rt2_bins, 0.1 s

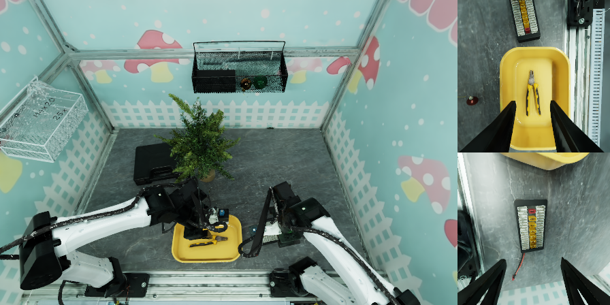R 154 -242 117, 22 4 -97, 96 19 22, 77. L 144 -2 136, 1 -48 -87, -100 -2 0, 50. Camera -124 -66 873, 63 0 -78, 0 -100 0

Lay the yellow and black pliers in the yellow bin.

1 128 128 128 128 128 128 34 128 128 128 128 128 128 112
